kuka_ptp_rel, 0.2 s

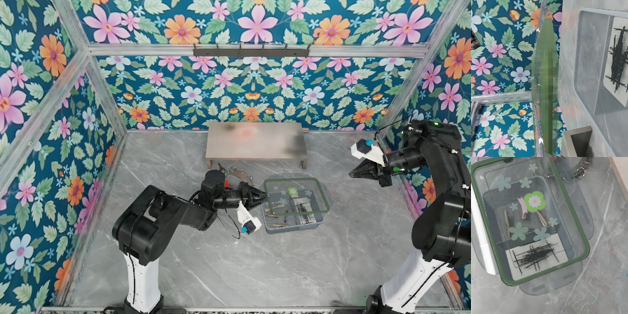R joints -17 106 102 -89 -47 -95, 349 -277 232, 14 71 -69, 98 -20 -1, 0. L joints -29 110 46 50 50 101, 326 -26 139, 16 -97 -17, -2 17 -99, 11. Camera -117 69 886, 63 0 -78, 0 -100 0

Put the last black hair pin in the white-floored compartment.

R: PTP_REL {A1 0.00, A2 0.00, A3 0.00, A4 0.03, A5 0.00, A6 0.13}
L: PTP_REL {A1 -0.01, A2 -0.10, A3 0.05, A4 -0.22, A5 -0.02, A6 0.03}
L: GRIP(0.0)
